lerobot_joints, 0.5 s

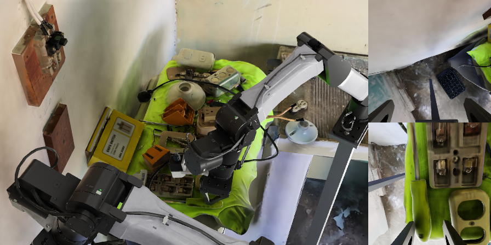R joints 69 135 116 -59 5 45, 199 64 34, 15 14 -98, 39 -92 -7, 38. L joints 12 76 98 -85 7 10, 271 442 297, 45 -2 -89, 1 -100 3, 92. Camera -142 705 1092, 36 -56 -74, -84 -54 0
{"right_j1.pos": 68.5, "right_j2.pos": 135.1, "right_j3.pos": 115.7, "right_j4.pos": -59.0, "right_j5.pos": 5.5, "right_j6.pos": 44.6, "right_grip.pos": 41, "left_j1.pos": 12.4, "left_j2.pos": 76.2, "left_j3.pos": 97.8, "left_j4.pos": -84.9, "left_j5.pos": 7.2, "left_j6.pos": 10.1, "left_grip.pos": 100}

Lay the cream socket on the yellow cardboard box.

{"right_j1.pos": 63.0, "right_j2.pos": 113.2, "right_j3.pos": 91.1, "right_j4.pos": -43.5, "right_j5.pos": 8.0, "right_j6.pos": 33.9, "right_grip.pos": 41, "left_j1.pos": 12.4, "left_j2.pos": 76.2, "left_j3.pos": 97.8, "left_j4.pos": -84.9, "left_j5.pos": 7.2, "left_j6.pos": 10.1, "left_grip.pos": 100}
